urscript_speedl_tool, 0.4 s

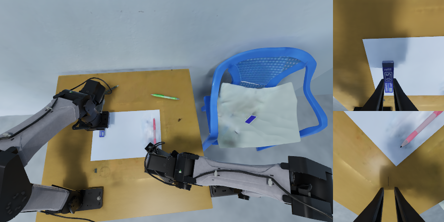R 37 688 37, -14 98 13, 63 -1 78, 24. L -240 685 191, -1 100 -1, 100 1 5, 19. Camera 729, 4 93 36, 100 -5 0

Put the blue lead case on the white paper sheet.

speedl(in_tool([-0.011, -0.007, 0.040, 0.00, 0.00, 0.00]), a=5) # right
rq_move(188) # right
speedl(in_tool([0.001, 0.001, 0.046, 0.00, 0.00, 0.00]), a=5) # left
rq_move(237) # left
